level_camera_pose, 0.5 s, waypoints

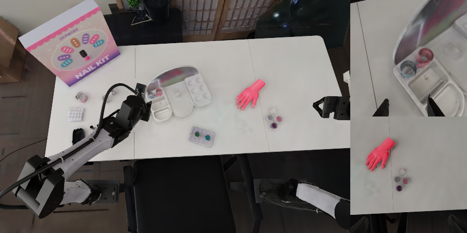R 489 596 227, -2 88 48, 100 2 -1, 92. L -136 788 317, 24 66 72, 95 -1 -30, 42. Camera 898, -1 95 31, 100 1 0
R622649307498588548600502499092 L466697329524566572595499470042

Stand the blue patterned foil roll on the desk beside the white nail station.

L467701332522566572596501471041
